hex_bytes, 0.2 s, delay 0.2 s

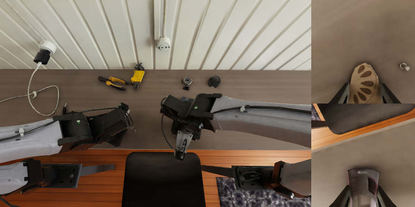R 109 534 112, 0 100 2, -96 0 29, 39. L -156 533 110, 11 96 24, 90 1 -44, 48. Camera 551, 0 91 41, 100 0 0

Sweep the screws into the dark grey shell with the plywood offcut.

8007FF7FB800800800FFF8008008008008008008A9
